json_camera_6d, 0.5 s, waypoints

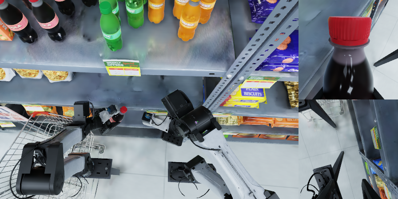R 64 117 714, -27 28 92, 31 -88 36, 43. L -161 89 928, 65 -10 75, 48 83 -30, 52. Camera 910, 0 -37 -93
{"right": {"position": [0.064, 0.117, 0.714], "rotation": [-0.913, -0.379, -0.150, 0.308, -0.882, 0.356], "gripper": 0.043}, "left": {"position": [-0.161, 0.089, 0.928], "rotation": [0.588, -0.553, -0.591, 0.476, 0.827, -0.300], "gripper": 0.052}}

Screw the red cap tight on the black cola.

{"right": {"position": [0.069, 0.116, 0.704], "rotation": [-0.906, -0.378, -0.188, 0.301, -0.891, 0.341], "gripper": 0.043}, "left": {"position": [-0.357, 0.137, 0.944], "rotation": [0.570, -0.819, -0.074, 0.771, 0.564, -0.296], "gripper": 0.040}}
